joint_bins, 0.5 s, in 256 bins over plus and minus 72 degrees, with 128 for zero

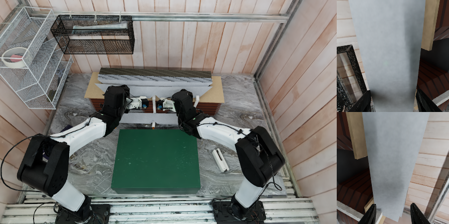R joints 37 100 63 10 35 -77, 447 -101 187, 92 -5 -38, 38 3 92, 48. L joints -22 94 57 12 -16 85, 466 161 189, 91 -7 -40, -39 9 -92, 59. Camera -123 -11 898, 56 -2 -83, -2 -100 1

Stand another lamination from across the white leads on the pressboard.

128 128 128 129 128 128 136 128 128 128 127 128 128 137
